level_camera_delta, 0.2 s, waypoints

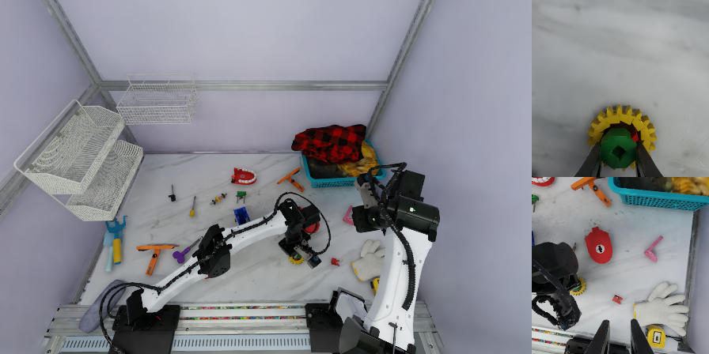R 271 592 322, -9 87 49, 98 0 18, 18. L 120 855 309, 19 97 -18, -78 4 -63, 28. Camera 883, 0 79 62, 100 -1 0

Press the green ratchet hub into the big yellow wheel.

R500500500500500500499 L488505494502502506472
